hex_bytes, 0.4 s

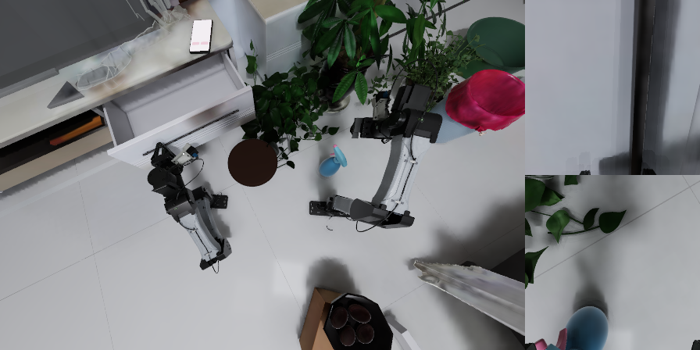R 362 587 329, 3 89 45, 100 0 -6, 92. L -402 581 268, -46 8 89, 3 100 -7, 31. Camera 882, -4 97 26, 100 4 0

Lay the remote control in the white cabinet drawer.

80080080080080080000080878571C68E7F8742A61
